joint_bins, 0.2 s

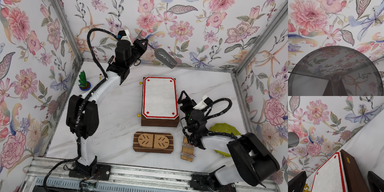R joints 30 88 25 57 27 52, 383 -164 172, 99 6 -9, -3 -66 -75, 94. L joints -19 112 97 15 9 -61, 569 85 366, 89 -46 0, -23 -44 87, 7. Camera -101 41 899, 54 4 -84, 9 -100 2

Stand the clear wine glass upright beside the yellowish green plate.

139 132 139 127 139 141 255 119 123 117 134 118 113 0
